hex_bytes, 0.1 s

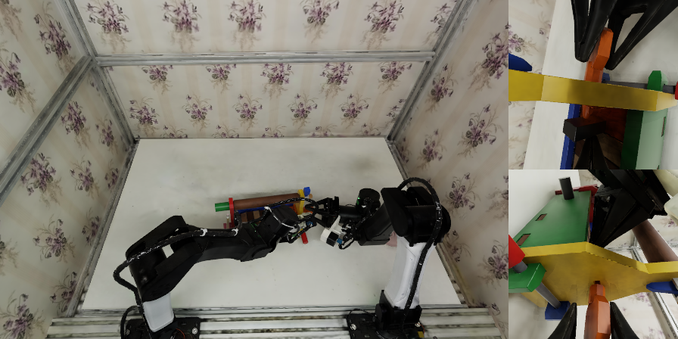R 180 787 482, -98 5 17, -3 -99 11, 31. L 94 783 458, 34 58 75, 26 71 -66, 0. Camera 875, 0 77 64, 100 0 0

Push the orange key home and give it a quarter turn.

8008077FD8407E68ACABC800800800800800800FFF
